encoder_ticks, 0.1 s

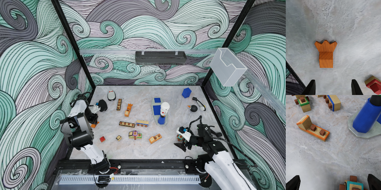R joints 10 32 17 -38 -35 -37, 159 -177 84, 40 66 -64, 86 -52 0, 95. L joints 25 100 73 -63 -2 43, 281 438 79, 1 3 -100, -30 -95 -3, 51. Camera -138 68 869, 66 -1 -75, 0 -100 0
2162,2410,2242,1618,1645,1625,95,2336,3183,2882,1332,2026,2533,51

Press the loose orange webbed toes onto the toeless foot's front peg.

2162,2410,2242,1618,1645,1625,95,2360,3211,2911,1319,2039,2563,52
